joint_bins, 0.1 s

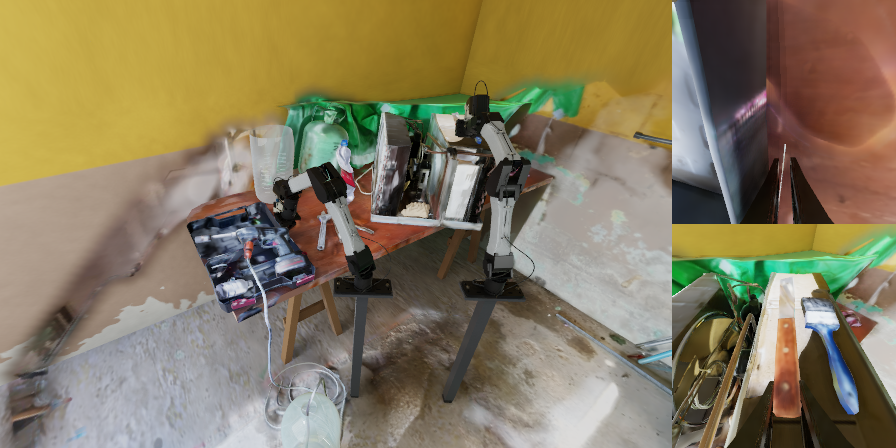R joints 7 113 136 -51 10 5, 537 -193 410, 88 -6 -46, -7 -100 1, 25. L joints 43 126 92 -44 -9 8, 321 567 22, 4 26 -96, 60 -78 -19, 13. Camera -818 308 874, 82 2 -58, 3 -100 1

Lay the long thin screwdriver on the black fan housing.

128 130 128 127 128 128 0 128 129 126 131 128 127 35
